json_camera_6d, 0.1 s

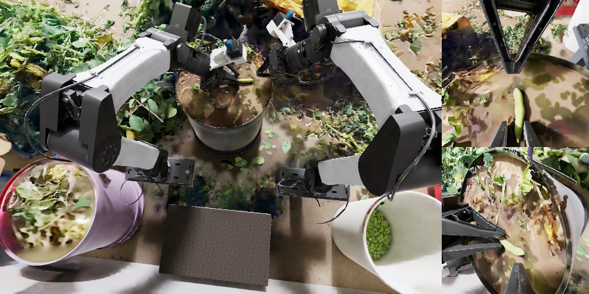R 105 -194 625, -63 8 77, 77 -3 64, 1. L 38 -188 654, 82 16 55, -4 97 -22, 20. Camera 923, -5 -23 -97
{"right": {"position": [0.105, -0.194, 0.625], "rotation": [-0.074, -0.997, 0.038, 0.770, -0.033, 0.638], "gripper": 0.001}, "left": {"position": [0.038, -0.188, 0.654], "rotation": [0.573, -0.157, -0.804, -0.040, 0.975, -0.219], "gripper": 0.020}}

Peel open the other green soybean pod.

{"right": {"position": [0.105, -0.194, 0.625], "rotation": [-0.075, -0.997, 0.037, 0.769, -0.034, 0.638], "gripper": 0.002}, "left": {"position": [0.036, -0.189, 0.647], "rotation": [0.585, -0.172, -0.792, -0.035, 0.971, -0.237], "gripper": 0.019}}
